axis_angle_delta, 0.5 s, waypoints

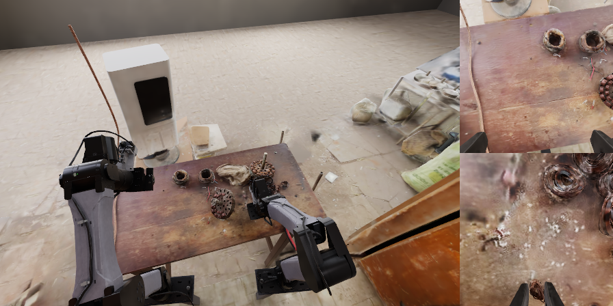R 264 -158 33, 32 5 -95, 18 -98 1, 16. L 271 261 328, 49 0 -87, 1 -100 0, 92. Camera -84 -15 873, 64 -4 -77, -8 -100 -1

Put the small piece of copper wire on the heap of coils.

right position: 6.4 -2.9 2.6; rotation: 0.54 -0.20 0.82 1.2; gripper: 1.2
